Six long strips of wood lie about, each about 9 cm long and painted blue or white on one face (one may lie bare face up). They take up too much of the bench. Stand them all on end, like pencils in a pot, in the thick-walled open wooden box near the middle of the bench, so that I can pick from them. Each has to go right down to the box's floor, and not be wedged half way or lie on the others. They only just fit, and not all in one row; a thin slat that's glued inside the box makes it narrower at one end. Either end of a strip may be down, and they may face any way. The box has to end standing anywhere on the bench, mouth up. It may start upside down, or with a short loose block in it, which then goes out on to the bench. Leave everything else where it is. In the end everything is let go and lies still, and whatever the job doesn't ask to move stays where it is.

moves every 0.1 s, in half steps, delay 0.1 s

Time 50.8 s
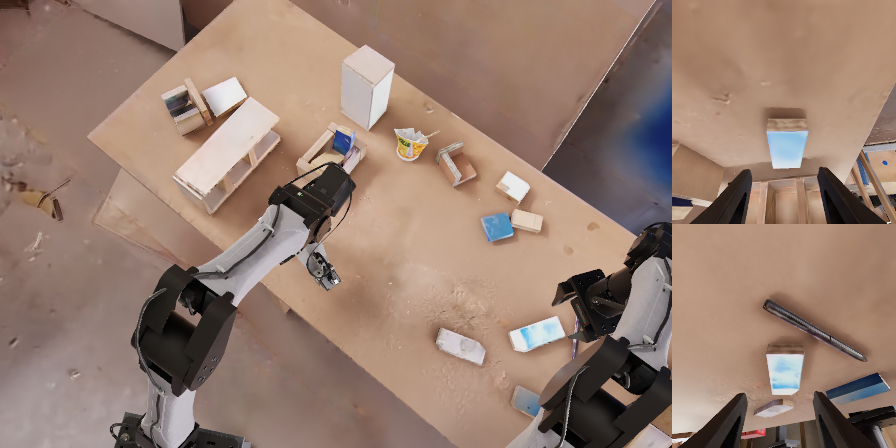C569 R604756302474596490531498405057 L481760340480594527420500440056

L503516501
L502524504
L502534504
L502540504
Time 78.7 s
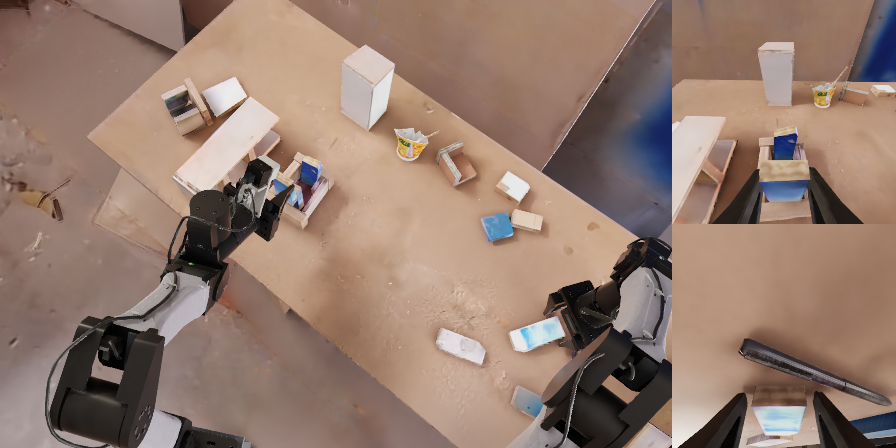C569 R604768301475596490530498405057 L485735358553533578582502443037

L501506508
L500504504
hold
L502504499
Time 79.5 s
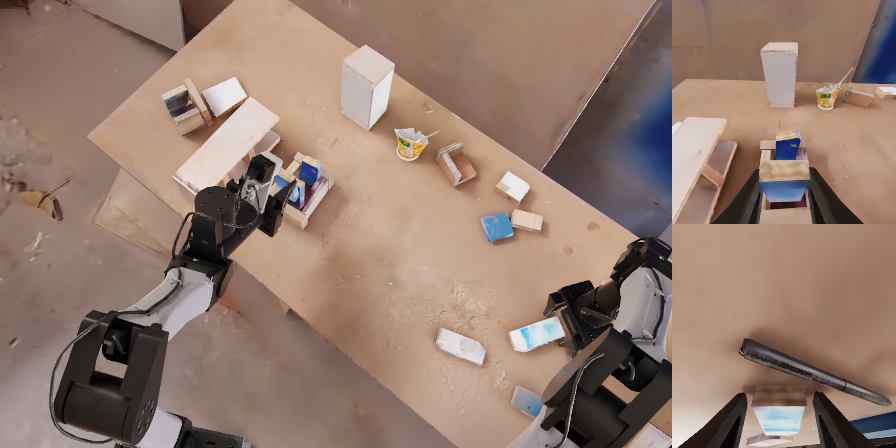C569 R604768301475596490530498405057 L485736359552533579583502445037

L501504497
L499504498
hold
hold
hold
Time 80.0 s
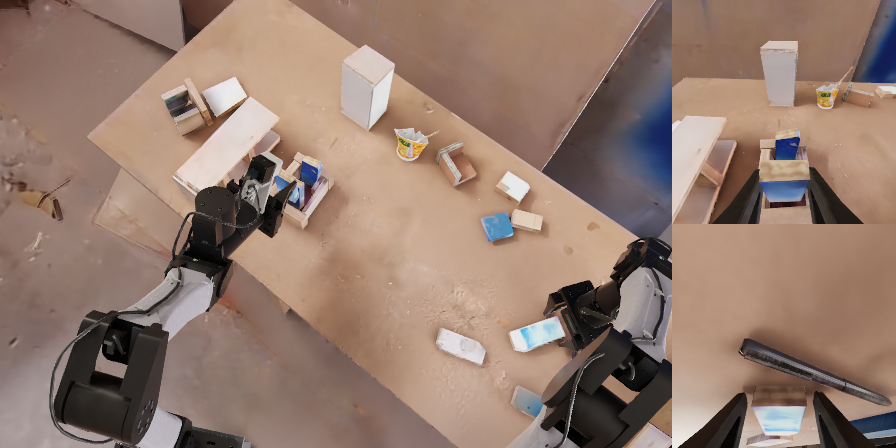C569 R604768301475596490530498405057 L485736359552534579583502445037

L500510500498500501490
L500518500496500502490
L500526500494500502490
L500530500493500503490
L500520500
L500510500
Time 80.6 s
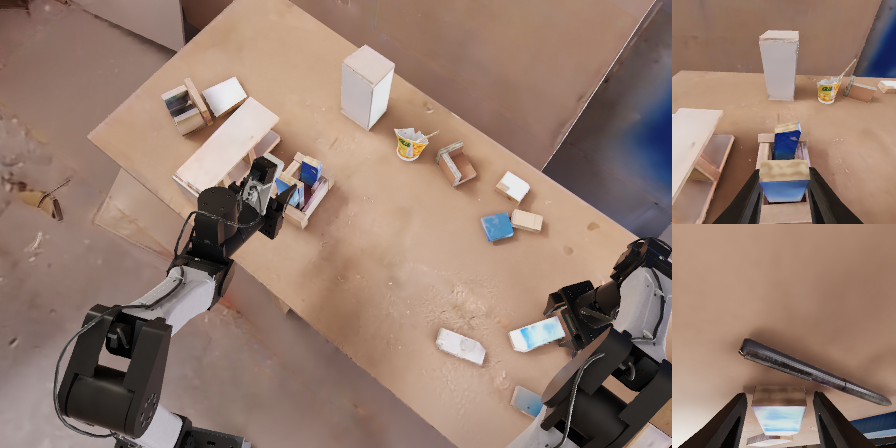C569 R604768301475596490530498405057 L485740359551537577583500445037

L500510500502500499490
L501518502504500498490
L501524502506500498490
L501524502509500496490
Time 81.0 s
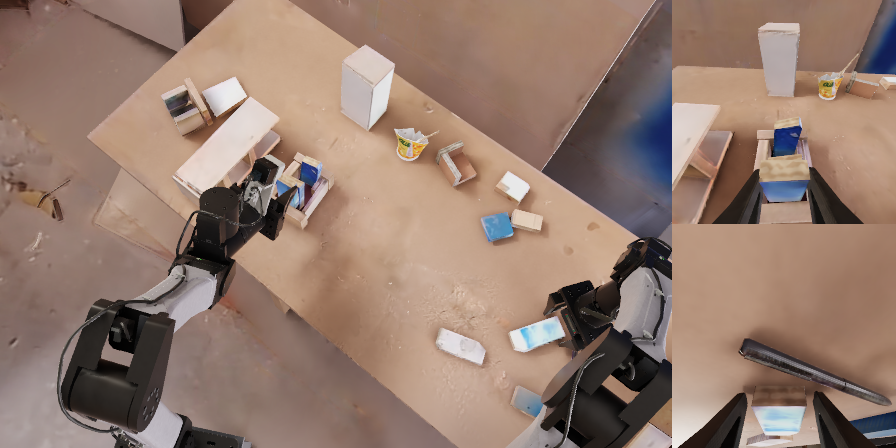C569 R604768301475596490530498405057 L485743359551538577583500445037

L499512498509500496490
L498504494509500496490
L502500504508500499490
L505504511506500500490
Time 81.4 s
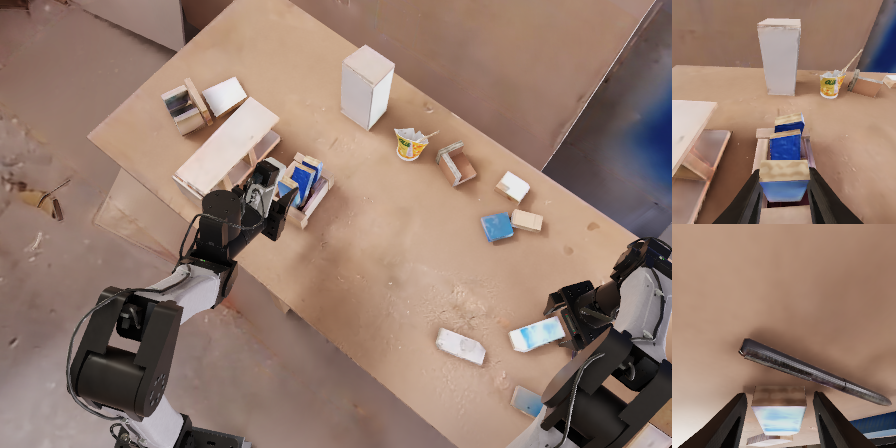C569 R604768301475596490530498405057 L485744360552535578583501445037

L508510518
L513502527
L518488532508500499490
L518484534510500498490
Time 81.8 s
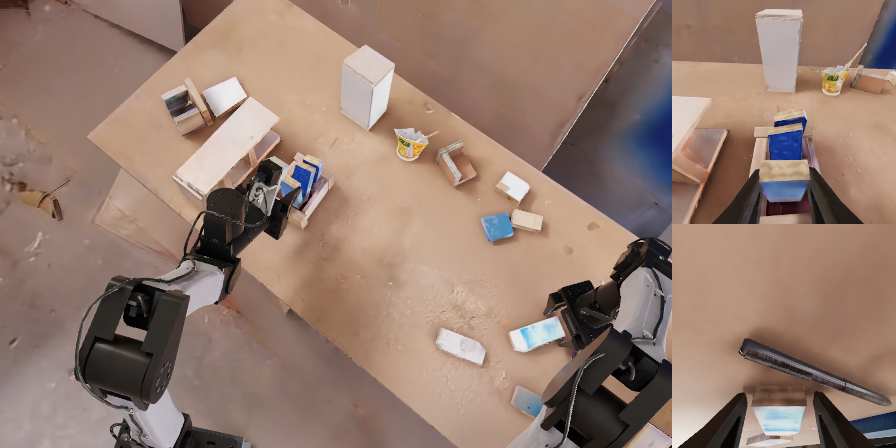C569 R604768301475596490530498405057 L487748363552537577583500444037

L518488532507500497490
L517492530506498498490
L511492521
L507490512
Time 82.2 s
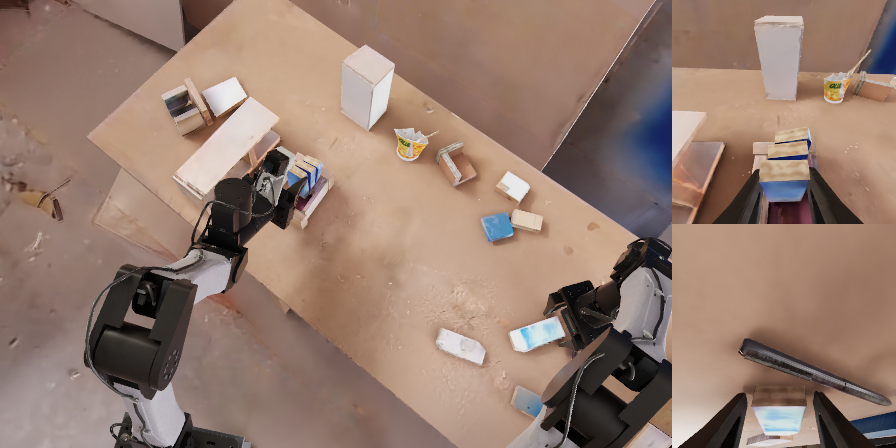C569 R604768301475596490530498405057 L490747367552535578583501444037

L500498504
L499504503
L499510503
L498514501
